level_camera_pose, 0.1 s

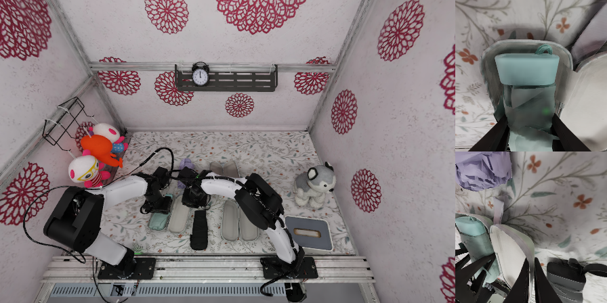R -163 828 385, -35 94 2, 93 35 -6, 8. L -289 836 359, -1 100 -2, 99 1 -11, 53. Camera 862, 0 76 65, 100 0 0
R459707346465594502593535494008 L428709340499600498599501489053

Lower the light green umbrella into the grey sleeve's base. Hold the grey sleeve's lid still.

R460706346466594502594534494001 L427710340499600498599501488066
